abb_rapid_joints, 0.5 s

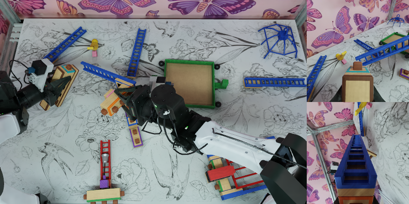R joints 48 100 55 26 -9 100, 318 96 189, 50 81 -30, -36 -13 -92, 31. L joints 17 97 40 31 56 26, 410 279 143, 71 -65 -26, -68 -73 -6, 31. Camera 3 2 866, 40 0 -92, 0 -100 0
T_ROB_R: MoveAbsJ [48.2,99.6,55.1,26.3,-9.4,100.2], vmax, fine, tool0;
T_ROB_R: g_MoveTo 31.1;
T_ROB_L: MoveAbsJ [16.8,97.3,39.7,30.8,56.1,26.4], vmax, fine, tool0;
T_ROB_L: g_MoveTo 30.9;

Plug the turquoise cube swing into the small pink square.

T_ROB_R: MoveAbsJ [48.2,99.6,55.0,26.3,-9.4,100.2], vmax, fine, tool0;
T_ROB_R: g_MoveTo 0.0;
T_ROB_L: MoveAbsJ [11.2,100.1,31.6,59.8,69.4,63.1], vmax, fine, tool0;
T_ROB_L: g_MoveTo 0.0;
